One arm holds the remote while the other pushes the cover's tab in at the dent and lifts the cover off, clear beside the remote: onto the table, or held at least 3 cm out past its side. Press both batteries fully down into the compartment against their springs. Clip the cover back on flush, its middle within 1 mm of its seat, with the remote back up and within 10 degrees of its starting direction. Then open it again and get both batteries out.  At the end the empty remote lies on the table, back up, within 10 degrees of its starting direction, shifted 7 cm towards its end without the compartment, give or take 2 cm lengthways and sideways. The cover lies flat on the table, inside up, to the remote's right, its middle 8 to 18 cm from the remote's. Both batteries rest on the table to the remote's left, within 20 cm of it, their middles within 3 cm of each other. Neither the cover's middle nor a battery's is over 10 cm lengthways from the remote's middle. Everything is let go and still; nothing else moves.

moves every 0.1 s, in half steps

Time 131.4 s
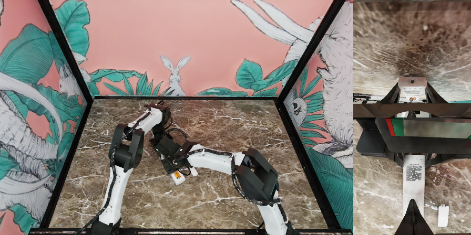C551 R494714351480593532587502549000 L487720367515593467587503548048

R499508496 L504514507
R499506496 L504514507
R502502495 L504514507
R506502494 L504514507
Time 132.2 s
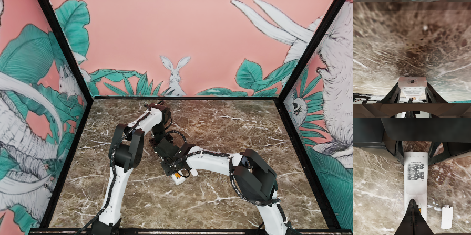C551 R493716350481593532588501548000 L487720367515593467587503548048

R516494480 L504514507
R519496476 L504514507
R521496474 L504514507
R522498471 L504514507
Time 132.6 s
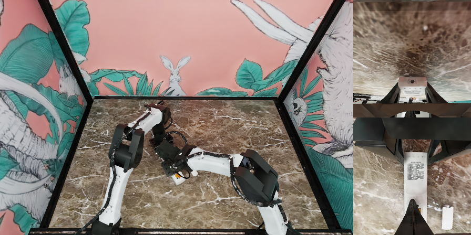C551 R493716350480592534588501548000 L487720367515593467587503548048

R520500472495498498500 L504514507
R521502474494498496500 L504514507
R521504474494498496500 L504514507
R521508474492498496500 L504514507
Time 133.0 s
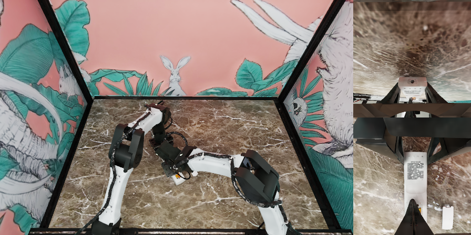C551 R494716350480591535588501548000 L487720367515593467587503548048

R521510474492498496500 L504514507
R521512474492496494500 L504514507
R521512474492496494500 L504514507
R521512474492496494500 L504514507
R520512472492496494500 L504514507
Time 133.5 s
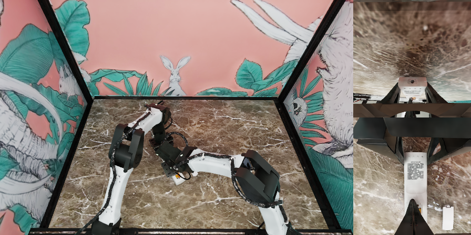C551 R494716350480591536588501548000 L487720367515593467587503548048

R521512474492496494500 L504514507
R521512474492496494500 L504514507
R521512474491496493500 L504514507
R519512475491496493500 L504514507
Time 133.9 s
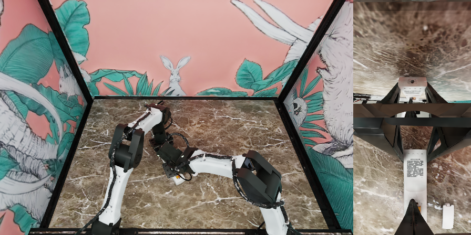C551 R494716349479591535588501548000 L487720367515593467587503548048

R514508480491498493500 L504514507
R513508483492498494500 L504514507
R514508485494498494500 L504514507
R511508490494498496500 L504514507
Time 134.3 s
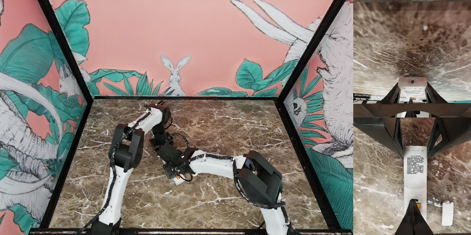C551 R495716347480592534588501548000 L487720367515593467587503548048

R510508492496500495500 L504514507
R506506498 L504514507
R504506499 L504514507
R504506499 L504514507
R504506499 L504514507
R504506499 L504514507
R504506499 L504514507
R504504499 L504514507
R504504499 L504514507
R504504499 L504514507
R504504499 L504514507
R504504499 L504514507
R504500499 L504514507
R504494499 L504514507
R504484499 L504514507
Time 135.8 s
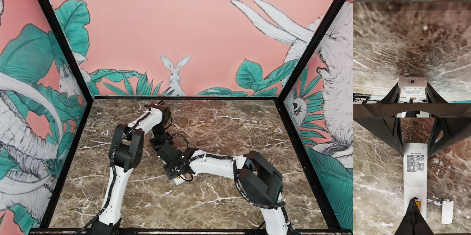C551 R496716347481593532587501549000 L487720367515593467587503549048

R502476499 L504514507
R501474502498500501514 L504514507
R498470507501500502506 L504514507
R496462508497502503511 L504514507
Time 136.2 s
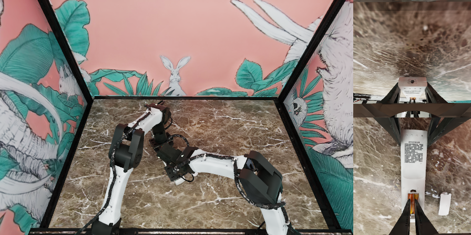C551 R499716343487595527587498549009 L487720367515593467587503549048

R494456506494502502507 L504514507
R493450509492502503522 L504514507
R490448514491502503516 L504514507
R482454521496504508514 L504514507
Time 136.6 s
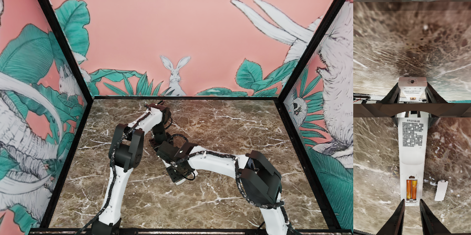C551 R502713339494598517586497551030 L487720367516593466587503549048

R477460525499504511507 L504514507
R474468530506504513500 L504514507
R467470534510502518500 L504514507
R461472541513502521500 L504514507
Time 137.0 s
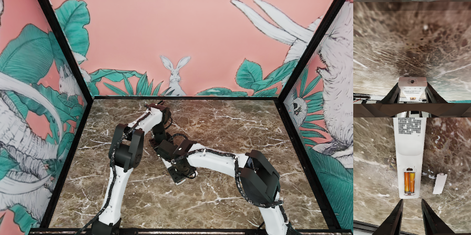C551 R505712336499600510586496550036 L487720367516593466587503549048

R456470545516502522500 L504514507
R455470547518504521500 L504514507
R455470547518504521500 L504514507
R456472545518502521500 L504514507
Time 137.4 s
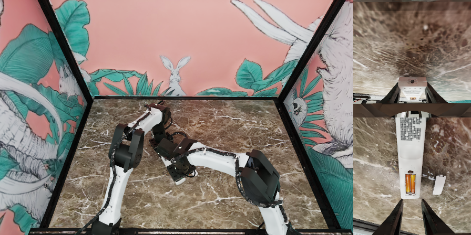C551 R503710338496599511587498550036 L487720367516593466587503549048

R466482535515502518500 L504514507
R473488526513502513500 L504514507
R481490517510500509500 L504514507
R487492513506500506500 L504514507
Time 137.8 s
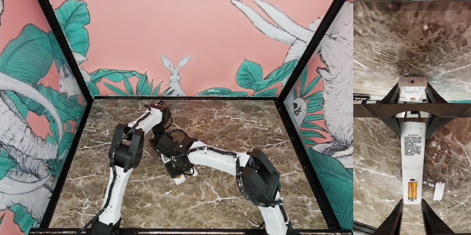C551 R500709341491598515587501549036 L487720367516593466587503549048

R493492509506500504500 L504514507
R497494503 L504514507
R500496500 L504514507
R502496499 L504514507
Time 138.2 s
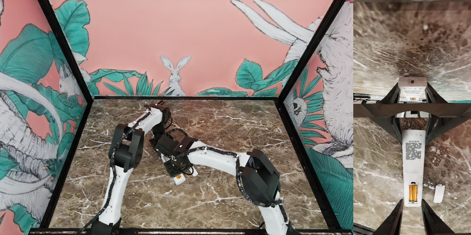C551 R499709343489598517587501549036 L487720367516593466587503549048

R504496499 L504514507
R506496498 L504514507
R505496496 L504514507
R503496497 L504514507
R503498497 L504514507
R503498497 L504514507
R503498497 L504514507
R503498497 L504514507
L504514507
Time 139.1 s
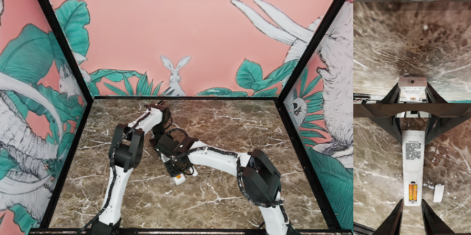C551 R499709343489598518587501549036 L487720367516593466587503549048

L504514507
L504514507
L504514507
R514502504497500497500 L504514507
R525502506 L504514507
R550506510496498493505 L504514507
R571510516494498494505 L504514507
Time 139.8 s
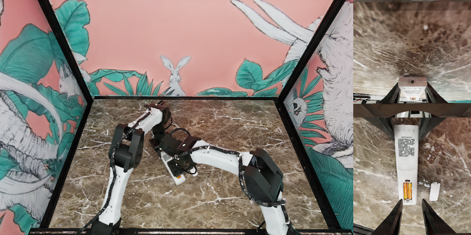C551 R503709343491598517587500549038 L487720367516593466587503549048

R577520520494498494506 L504514507
R574530519494496496500 L504514507
R545538514496494499500 L504514507
R525542510496492501500 L504514507
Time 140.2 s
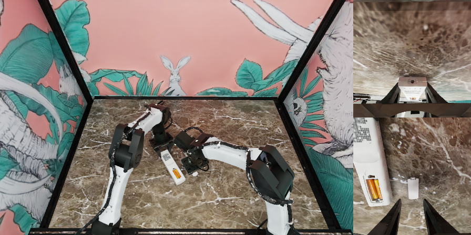C551 R519714347498599513588496547044 L487720367516593466587503549048

R498530507499492504500 L504514507
R489520506500494506500 L504514507
R487514505498496507500 L504514507
R488512502498496505500 L504514507
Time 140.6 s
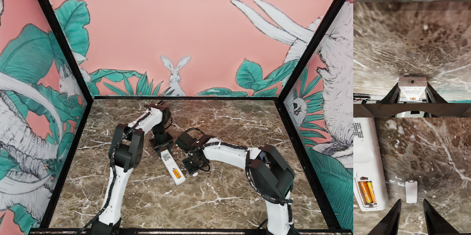C551 R519716348496599514587496549044 L487720367516593466587503549048

R489510498 L504514507
R490510497 L504514507
R492510496 L504514507
R492512496 L504514507
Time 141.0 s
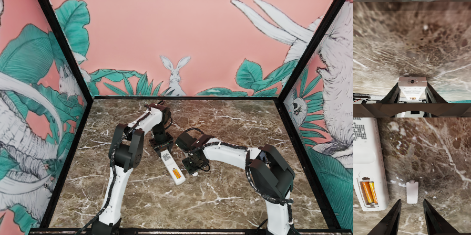C551 R519716348495599514587497549044 L487720367516593466587503549048

R493510498 L504514507
R497510497 L504514507
R499510498 L504514507
R499510498 L504514507
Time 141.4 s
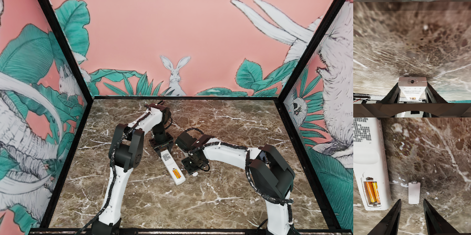C551 R518716348494599514587499550044 L487720367516593466587503549048

R501510497 L504514507
R502510499 L504514507
R502506499 L504514507
L504514507
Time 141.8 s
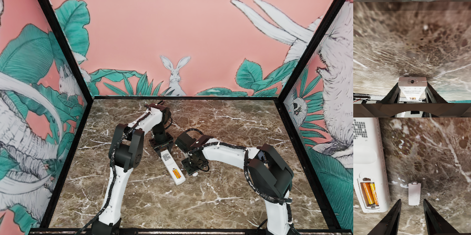C551 R518717347494599513587499550044 L487720367516593466587503549048

L504514507
L504514507
R503506503 L504514507
R506512504501498502500 L504514507
R506518504 L504514507
R506518504 L504514507
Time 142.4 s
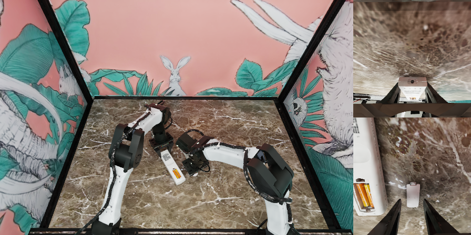C551 R519719347494599513586499550044 L487720367516593466587503549048

R499514504 L504514507
R497510503 L504514507
R496508501 L504514507
R498506501 L504514507
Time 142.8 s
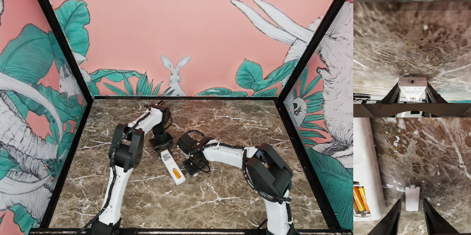C551 R519721348494599513586499551044 L487720367516593466587503549048

L504514507
L504514507
R500502500500500500495 L504514507
R500502500499500498495 L504514507
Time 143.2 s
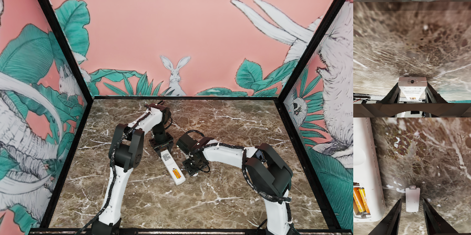C551 R519721348493599513586499551041 L487720367516593466587503549048

R499502498499500498490 L504514507
R500500500500500500490 L504514507
R503498501500500500490 L504514507
R503498501502500499490 L504514507
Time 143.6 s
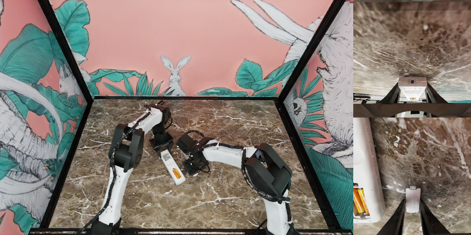C551 R519721348493599513586499551027 L487720367516593466587503549048

R500498500500500500490 L504514507
R500498500500500500492 L504514507
R503498501502502499493 L504514507
R500498500502500499495 L504514507
